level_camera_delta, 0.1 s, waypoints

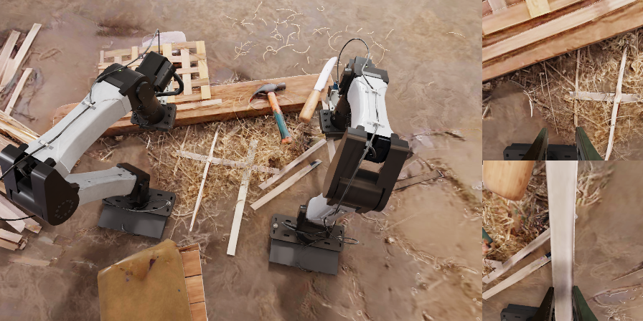R 264 750 411, 0 100 0, 100 0 3, 18. L -200 726 431, 3 98 21, 99 1 -16, 29. Camera 872, 2 91 41, 100 -2 0

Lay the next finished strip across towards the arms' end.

R440500510503481500482 L470470540514503497501
